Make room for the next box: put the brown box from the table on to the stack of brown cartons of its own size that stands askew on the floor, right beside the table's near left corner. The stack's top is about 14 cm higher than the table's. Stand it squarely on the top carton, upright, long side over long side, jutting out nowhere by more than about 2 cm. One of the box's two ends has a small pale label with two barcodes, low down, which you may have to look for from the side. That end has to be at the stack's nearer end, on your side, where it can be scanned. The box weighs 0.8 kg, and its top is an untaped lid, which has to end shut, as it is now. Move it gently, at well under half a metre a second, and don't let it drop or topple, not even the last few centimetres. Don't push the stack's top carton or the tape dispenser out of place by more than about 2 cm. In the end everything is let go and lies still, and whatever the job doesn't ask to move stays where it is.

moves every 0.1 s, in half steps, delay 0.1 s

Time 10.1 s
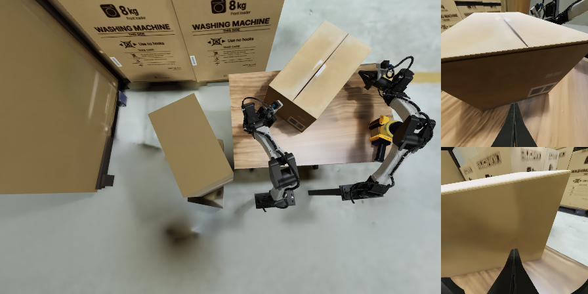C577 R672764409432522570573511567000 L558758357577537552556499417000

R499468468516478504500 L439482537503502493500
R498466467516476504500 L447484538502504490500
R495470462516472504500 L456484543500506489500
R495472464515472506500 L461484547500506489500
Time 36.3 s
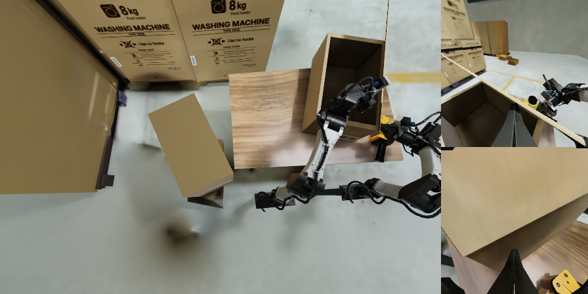C577 R675752332433534566570501571000 L639688345592506538538499407000

L500502504
L501506503
L501508503
L500508500
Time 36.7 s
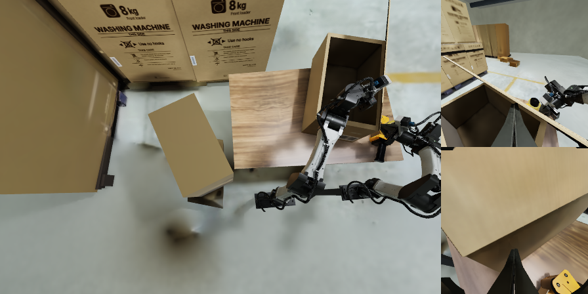C577 R675752332433534566570501571000 L639688346592504539539500408000

L500508500
L500506500
L500506500
L500506500
L500506500
L500506500
R517492496499506497500 L480522512495490507514
R531484491497512497500 L462538526493482512511
R544474485493518495500 L445556539491470518523
R546472479491520495500 L432568545488464521514
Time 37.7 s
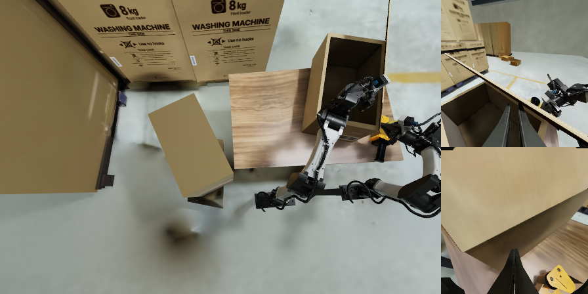C577 R680750332437534569574501567000 L638690348590508542543498410018

R535480477491516495500 L430566542490466520508
R534478472491518495500 L425562540490462520516
R537476471490518494500 L424558535492460521516
R530474473492516493500 L432544526494466517508
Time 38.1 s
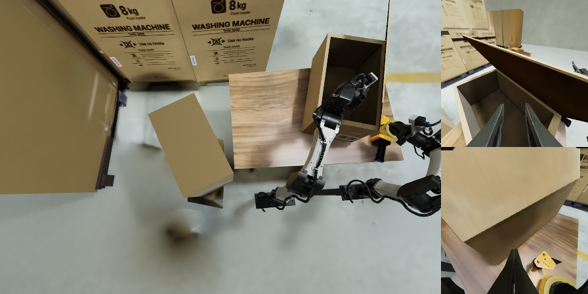C577 R688746330444537574581503559000 L631702356581519556557496418041

R527474474493514491500 L430546527493464519516
R523478473492514493500 L428548530492460521516
R517484477494512493500 L436540523494466517508
R514484480494510493500 L436552527491464518500
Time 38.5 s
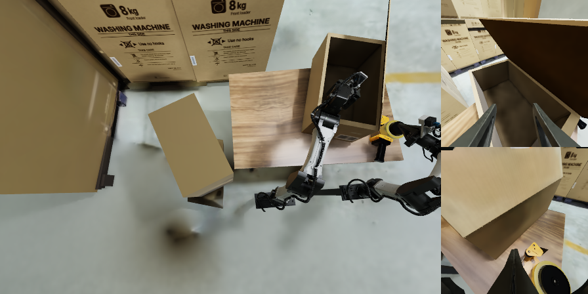C577 R695742328452540578585502552000 L625709361569528567570497429057

R512486481494508493500 L436562533487460518500
R508486484494506493500 L443552525488466515500
R501492485496504494500 L447566531485462516500
R494500489 L450586536479458516500
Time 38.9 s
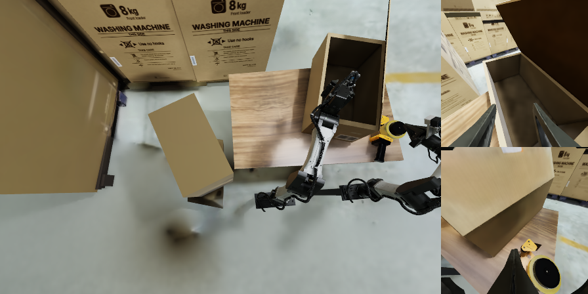C577 R697740326455541579587501549000 L619713365556534576580500440057

R494502489 L461582530480466514500
R494500489 L464594531476466512500
R493500491 L472586528477468510500
R493500491 L476576523479468509500
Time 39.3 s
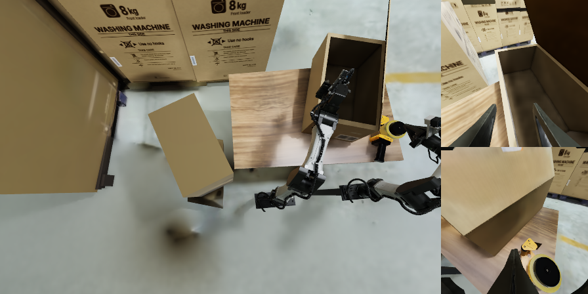C577 R697741326455542579587502549000 L614723370541543580589500455057

R494498493 L480566520482470508500
R497500497 L481546516487474506500
R498504499 L484528515492478505500
R500506500 L484518515494480504500
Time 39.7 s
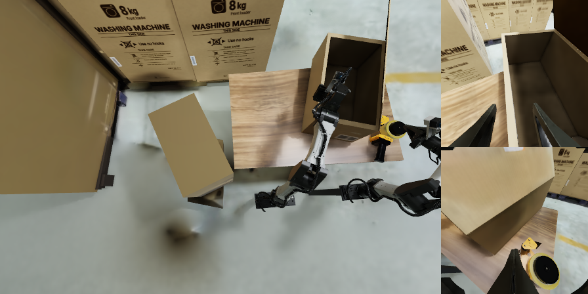C577 R696740325456543579587500549000 L612734373529552580594500466057

R500504500 L487512512495484502500
R500504500 L488516508495486502500
R498504499 L491518507495488502500
L493520508495488502500
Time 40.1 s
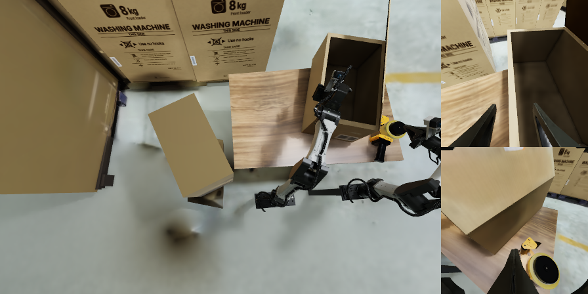C577 R696740325456543579587500549000 L611736375523554581596500472057

R498504499 L493520508492488503500
L493514506495490502500
L492508503497492503500
L492504499
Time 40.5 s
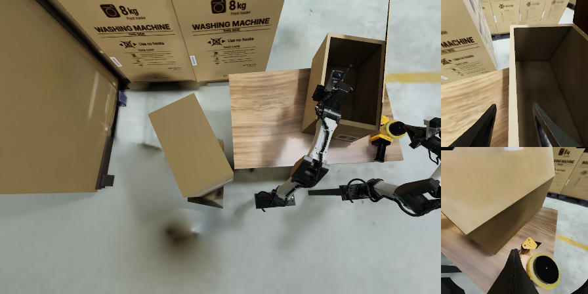C577 R696740325456543579587500549000 L611738376520556581597500476057

L492502499
L494502500
L494502500
L496500500
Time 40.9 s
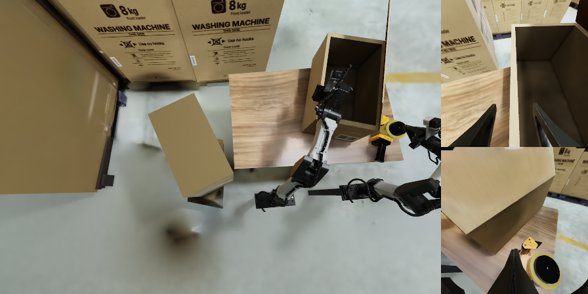C577 R696740325456543579587501549000 L611738376519556581597501477057

hold
hold
hold
hold
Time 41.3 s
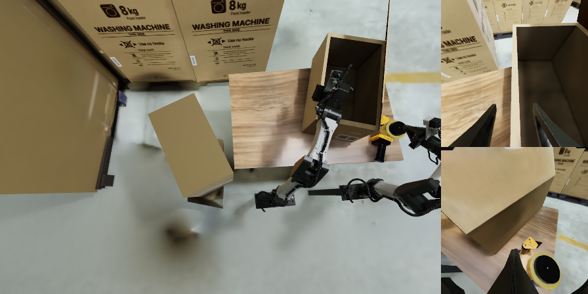C577 R696740325456543578587501549000 L610738376518556581597501477057

hold
hold
hold
hold
L500530500496502500487
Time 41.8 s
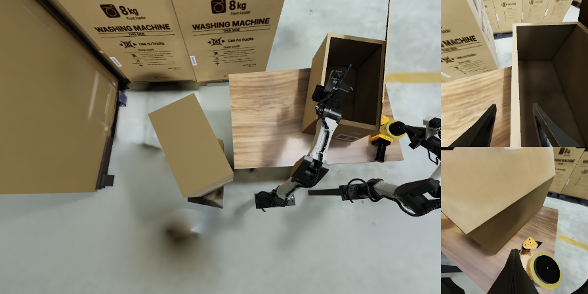C577 R696740325456543578587501549000 L610738376518556581597501477054

L498560499491502501487
L497572501491502501485
L497578501489502500492
L501558503494502500460
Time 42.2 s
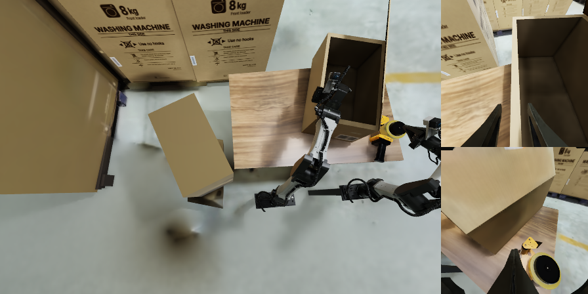C577 R696740325456543578587501549000 L610745375517560578597502477037

L504532501499502497464
L504514501501502496486
L501514503501502498493
L499514502501502498493
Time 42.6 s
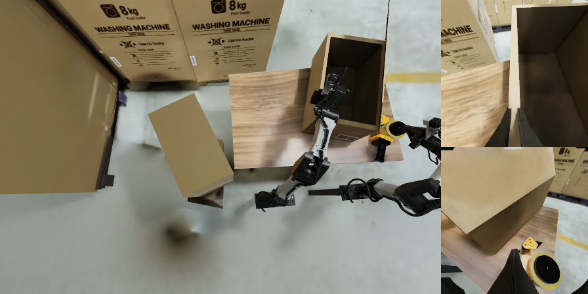C577 R696740325456543578587501549000 L610747375517561577597502478009

L499514502501502498493
L503500503506504496493
L503484503509504493493
L500456504511502489493
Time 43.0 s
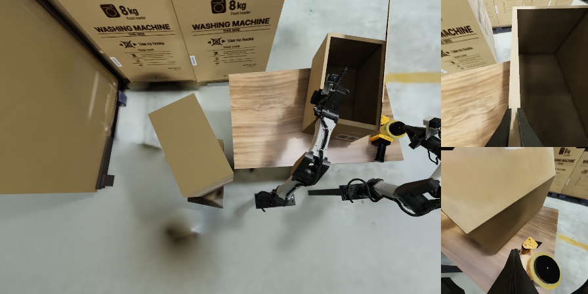C577 R696740325456543578587501549000 L611747375517560578598501478008

L500430506514502486493
L492402503513498488493
L484372502513494488493
L484374502515494489493
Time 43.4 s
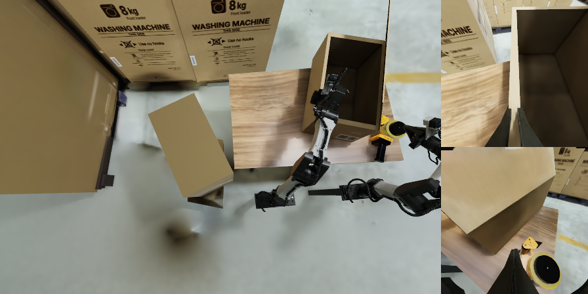C577 R696740325456543578587501549000 L610745375517562577597501478009

L485386505518494487492
L489400511521496484492
L491402512521496484492
L491400512521496484492
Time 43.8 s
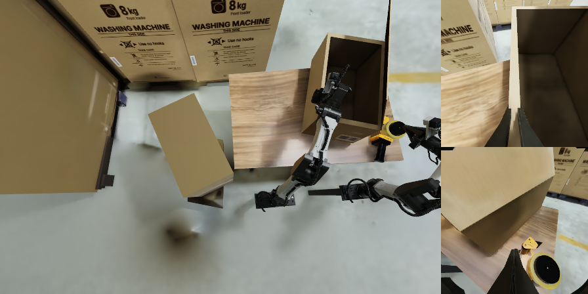C577 R696740325456543578587501549000 L610744374517563576597501478009

L491400512521496484492
L493406512523496485492
L497412514524496483492
L503418514524498483492
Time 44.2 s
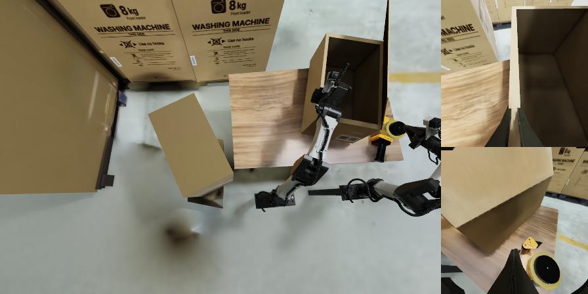C577 R696740325456543578587501549000 L608742374515564575598501479009

L506420513524498483493
L508422514523498485493
L508426512523498485493
L509432510522498487493
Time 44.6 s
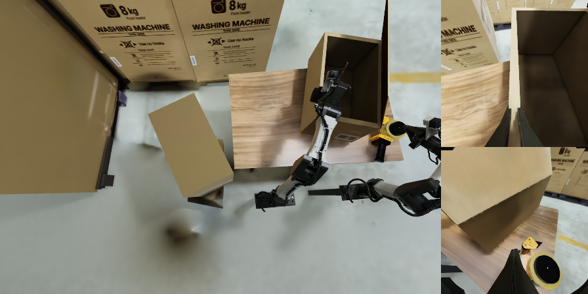C577 R696740325456543578587501549000 L607740375515563576598501480009

L512438509520500486493
L513446511518500486493
L514458514516500487493
L515470516514500490493
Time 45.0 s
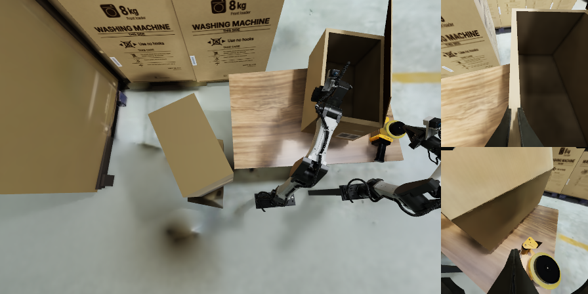C577 R696740325456543578587501549000 L607735374515560578598500481009

L515478516512502492493
L515482516513502494493
L515482516513502494493
L515482516513502494493
L513480518513502494493
L513480518513502494492
L511480517513502494492
L513480518513502494492
L510480519513502494492
L510480519513502494492
L510480519513502494492
L498470512513500494492
L485462505513498494492
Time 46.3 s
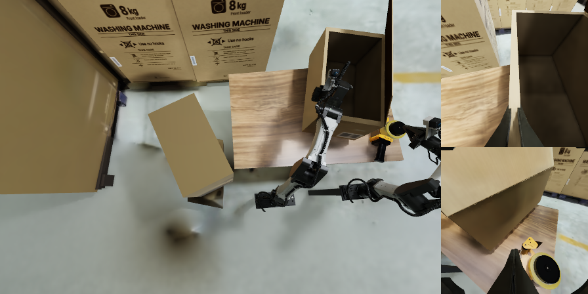C577 R696740325456543578587501549000 L607735374516560578598499481009

L462444494515494493492
L435426484515488493492
L407406473517484494492
L389396466519480495492
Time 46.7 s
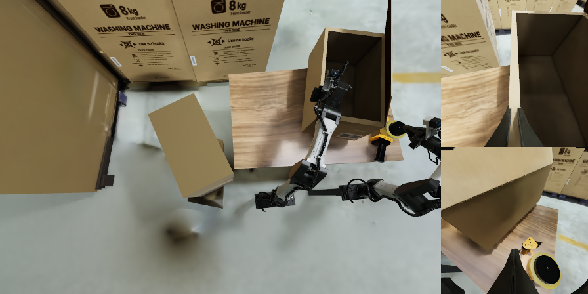C577 R696740325456543578587501549000 L600727371514558580599497484009

L391408467519480496492
L401428467514482497492
L421454472508486501492
L427476472501488503492
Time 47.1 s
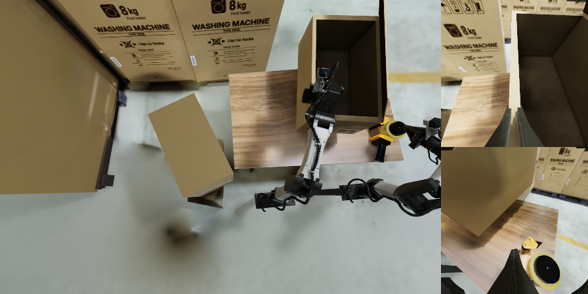C577 R696740325456543578587501549000 L584712365508550586600495494009

L427490472497488503492
L427494472494488504492
L422486468497488503492
L419476467500488504492
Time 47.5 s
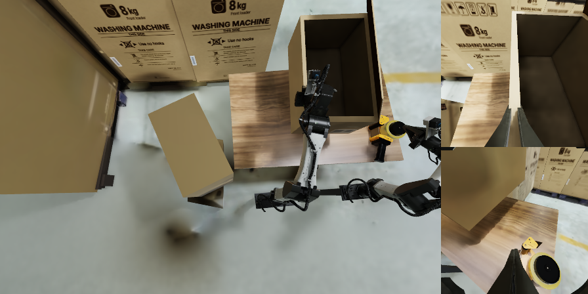C577 R696740325456543578587501549000 L573710359502554584600495501009

L424468469505490504492
L424462469507490503492
L426460470507490503492
L432464472506492502492
